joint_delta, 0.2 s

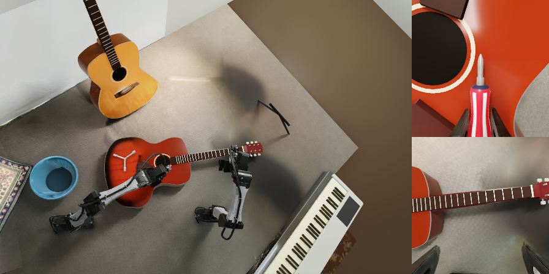R joints -12 77 100 -84 -6 -11, 277 -439 316, 49 1 -87, 1 -100 0, 92. L joints -63 126 117 -61 0 -1, 232 -54 129, 16 -31 -94, -88 -47 0, 24. Camera 7 0 1664, 29 -22 -93, -6 -98 21

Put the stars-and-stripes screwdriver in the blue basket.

L506496581420502504476
